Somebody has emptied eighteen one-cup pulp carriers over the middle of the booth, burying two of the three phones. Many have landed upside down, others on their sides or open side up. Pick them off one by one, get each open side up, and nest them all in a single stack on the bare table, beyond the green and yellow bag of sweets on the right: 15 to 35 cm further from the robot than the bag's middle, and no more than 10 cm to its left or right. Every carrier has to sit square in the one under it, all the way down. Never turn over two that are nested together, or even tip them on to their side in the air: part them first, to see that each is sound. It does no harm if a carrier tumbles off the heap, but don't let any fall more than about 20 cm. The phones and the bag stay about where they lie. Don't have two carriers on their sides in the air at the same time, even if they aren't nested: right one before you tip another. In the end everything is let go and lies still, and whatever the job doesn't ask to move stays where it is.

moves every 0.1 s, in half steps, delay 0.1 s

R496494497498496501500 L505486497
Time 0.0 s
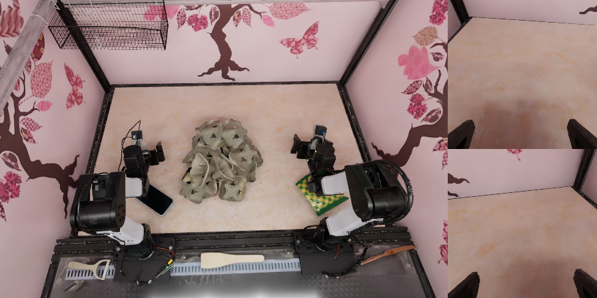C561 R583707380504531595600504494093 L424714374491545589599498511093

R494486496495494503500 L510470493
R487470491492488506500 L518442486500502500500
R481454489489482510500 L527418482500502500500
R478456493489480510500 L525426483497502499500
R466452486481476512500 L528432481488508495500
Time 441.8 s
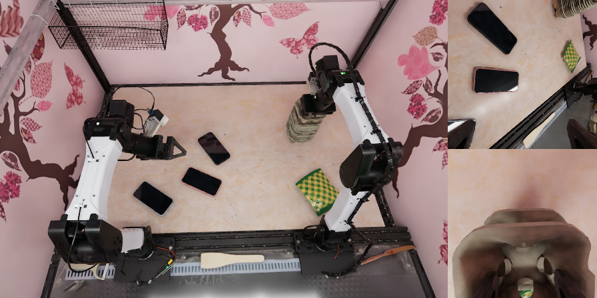C561 R579682389501595531600497506054 L462672342564575518577442473092

R499526521504500500509
R499520521507500501509
R499524516504500500509
R500524513503500501509
R500516513505500502509
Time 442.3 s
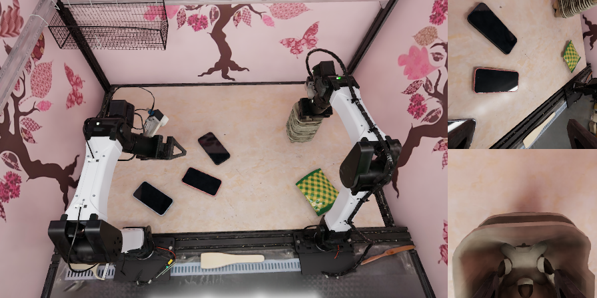C561 R579688390501595531600497506054 L462672342564575518577442473092

R499516512505500502509
R499518512504500500509
R500510509504500500509
R501504506503500501509
R499502503501500502509
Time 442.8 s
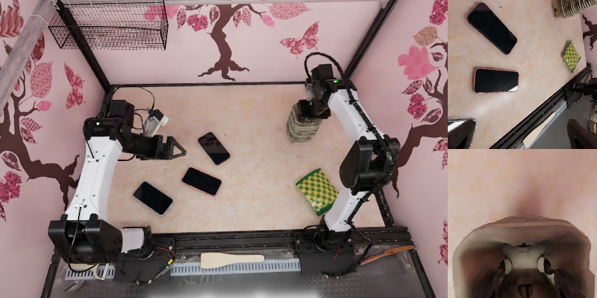C561 R579691392501595532600497506054 L462672342564575518577442473092

R499500503501500502509
R501500502500500500509
R501500502500500500509
R501500502500500500509
R501500502500500500495
R501500502500500500495
R501500502500500500494
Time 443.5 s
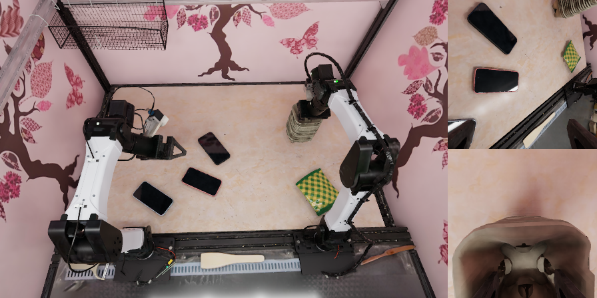C561 R579691392501595532600497506052 L462672342564575518577442473092

R501500502500500500494
R501500502502500499494
R501500502500500500494
R500500500
hold
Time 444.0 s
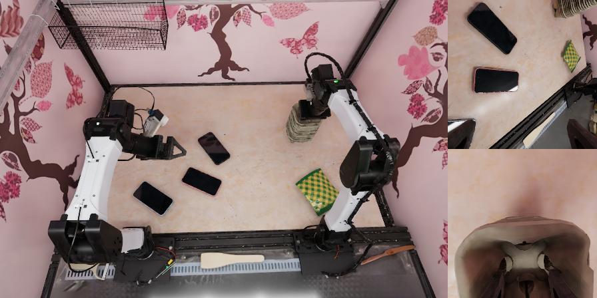C561 R579691392501595532600497506042 L462672342564575518577442473092

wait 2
R500484500
R500466500
R501428493
R501398484
R503388458
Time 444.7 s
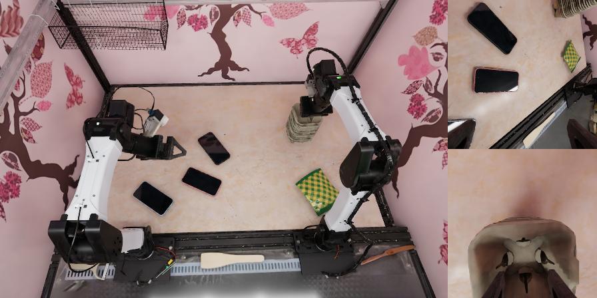C561 R579684392501594534600497506042 L462672342564575518577442473092

R504396433493500499500
R506426428488500499500
R503440431490500498500
R503456449
R502466465
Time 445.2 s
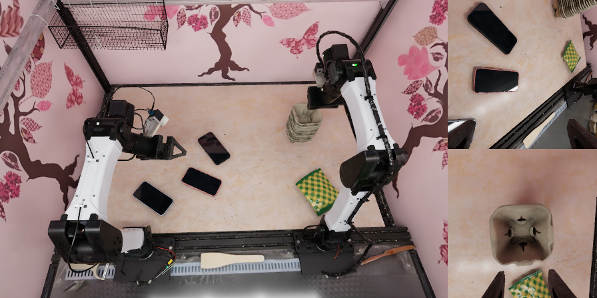C561 R580669386501595532600497506042 L462672342564575518577442473092

R500474478
R499476485
R498476487505500502540
R497474490505500502540
R498476492505500502532
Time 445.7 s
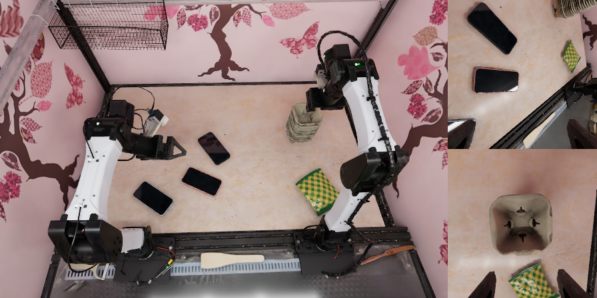C561 R580667383501595530600497506070 L462672342564575518577442473092

R498482496504500500512
R499494498502500499507
hold
hold
hold
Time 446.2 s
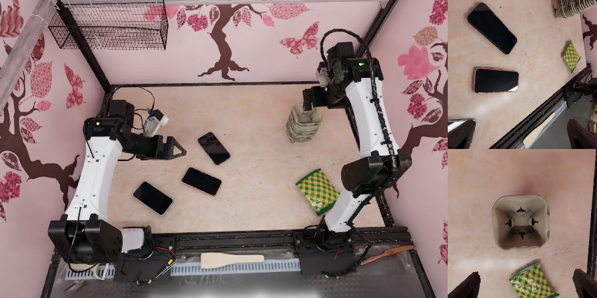C561 R580664382501595532600497506092 L462672342564575518577442473092

hold
hold
hold
hold
hold
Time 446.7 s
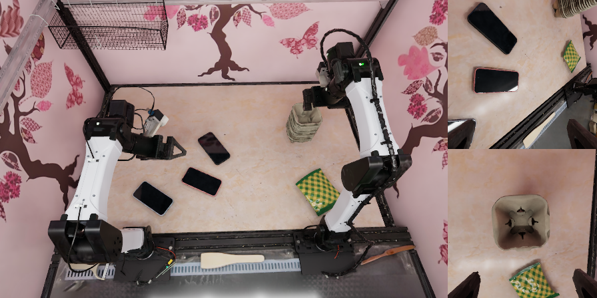C561 R580664382501595532600497506092 L462672342564575518577442473092

hold
hold
hold
hold
hold
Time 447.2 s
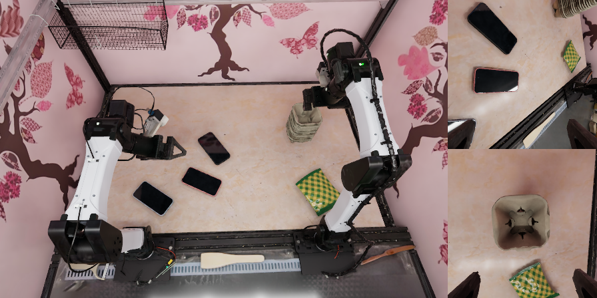C561 R580664382501595532600497506092 L462672342564575518577442473092

done
